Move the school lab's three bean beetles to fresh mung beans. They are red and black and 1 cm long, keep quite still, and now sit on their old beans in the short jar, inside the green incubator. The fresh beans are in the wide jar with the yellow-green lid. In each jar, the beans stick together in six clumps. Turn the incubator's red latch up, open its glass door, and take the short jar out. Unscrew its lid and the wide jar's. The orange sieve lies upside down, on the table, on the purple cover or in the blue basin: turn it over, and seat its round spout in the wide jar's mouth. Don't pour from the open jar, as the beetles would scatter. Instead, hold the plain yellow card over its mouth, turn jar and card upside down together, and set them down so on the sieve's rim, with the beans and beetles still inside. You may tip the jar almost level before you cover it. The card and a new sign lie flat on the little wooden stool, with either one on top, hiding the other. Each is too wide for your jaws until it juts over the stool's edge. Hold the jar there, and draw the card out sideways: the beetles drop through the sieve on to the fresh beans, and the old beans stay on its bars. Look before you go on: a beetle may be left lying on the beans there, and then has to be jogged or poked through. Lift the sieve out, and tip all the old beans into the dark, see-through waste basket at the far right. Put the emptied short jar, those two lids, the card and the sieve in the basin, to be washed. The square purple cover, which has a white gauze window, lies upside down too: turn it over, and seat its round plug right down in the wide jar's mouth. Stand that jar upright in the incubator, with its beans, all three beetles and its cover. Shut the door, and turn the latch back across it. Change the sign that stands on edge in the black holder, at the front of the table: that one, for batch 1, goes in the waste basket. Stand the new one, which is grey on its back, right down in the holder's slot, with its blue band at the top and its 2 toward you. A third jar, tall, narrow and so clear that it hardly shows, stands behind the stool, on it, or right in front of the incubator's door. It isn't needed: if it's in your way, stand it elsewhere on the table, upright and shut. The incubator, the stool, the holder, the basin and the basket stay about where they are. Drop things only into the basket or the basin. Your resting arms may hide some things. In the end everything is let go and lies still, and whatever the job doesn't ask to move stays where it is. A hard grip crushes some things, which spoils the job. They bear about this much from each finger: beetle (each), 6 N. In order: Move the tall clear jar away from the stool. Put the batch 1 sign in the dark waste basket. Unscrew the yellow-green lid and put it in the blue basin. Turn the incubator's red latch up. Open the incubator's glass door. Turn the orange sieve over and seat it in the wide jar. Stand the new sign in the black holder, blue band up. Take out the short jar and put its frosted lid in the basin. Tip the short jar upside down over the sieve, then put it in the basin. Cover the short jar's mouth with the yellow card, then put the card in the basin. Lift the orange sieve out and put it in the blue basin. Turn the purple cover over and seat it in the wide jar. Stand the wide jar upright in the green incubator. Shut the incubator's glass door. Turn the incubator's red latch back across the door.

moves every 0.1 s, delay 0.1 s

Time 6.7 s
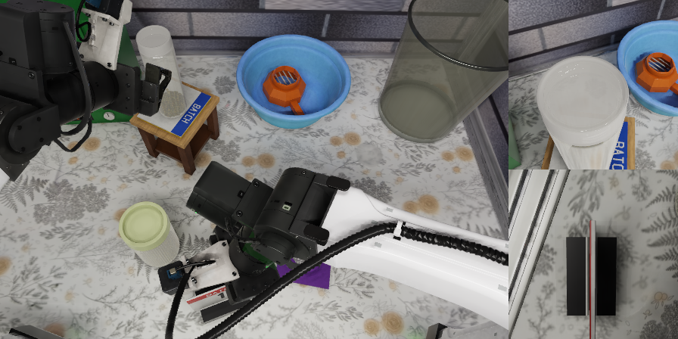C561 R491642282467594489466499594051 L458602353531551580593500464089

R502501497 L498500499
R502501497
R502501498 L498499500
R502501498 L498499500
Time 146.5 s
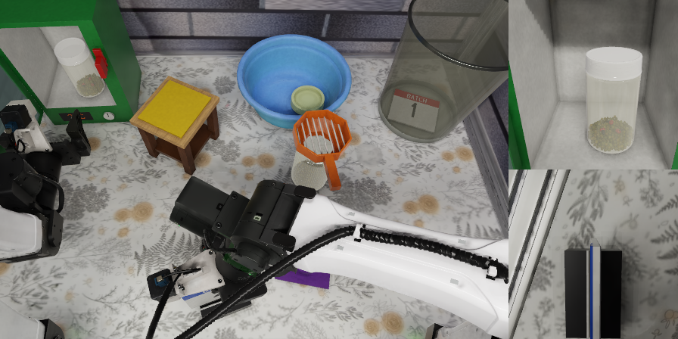C561 R488649281470595488466501594004 L406639360489501599599500511085

hold
R501503500
R501506499
R501507499
R503510498
R505513498
R505515497
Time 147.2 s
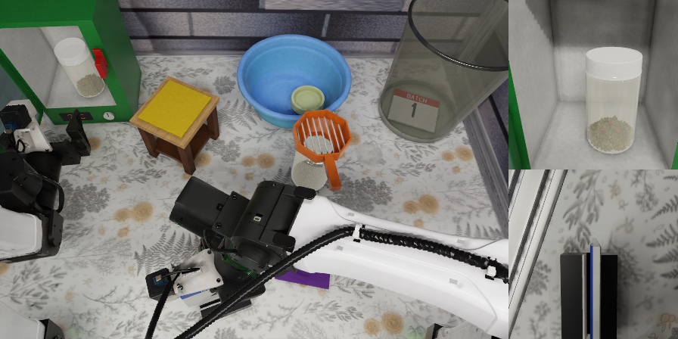C561 R487649281469594488466500594004 L406639360489501599599500511085

R505515497
R504512498
R504513498
R503513498
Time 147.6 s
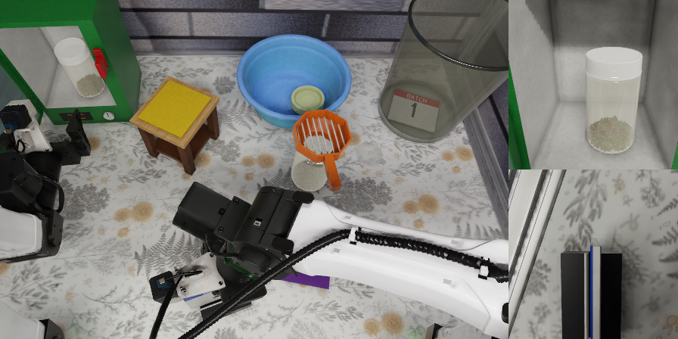C561 R487652281469594488466500594004 L406639360489501599599500511085

R504515498
R504518498
R504518498
R500500500500500500498
